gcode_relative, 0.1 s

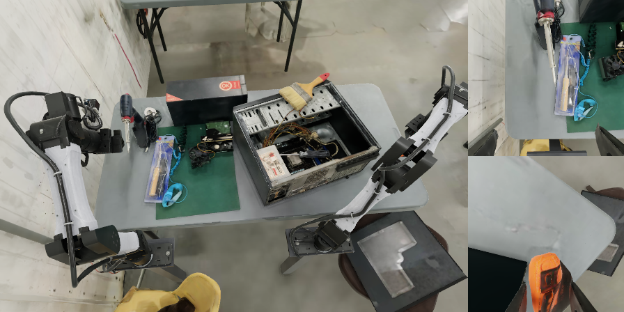R 269 -641 194, 8 -13 -99, -84 -54 0, 37. L 268 355 307, 46 -1 -89, -1 -100 0, 92. Camera -187 -2 979, 50 -3 -87, -7 -100 -1

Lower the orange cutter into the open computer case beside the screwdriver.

T1 G91 G1 X0.3 Y13.8 Z10.1 A-0.7 B-0.4 C-0.7 S0.0
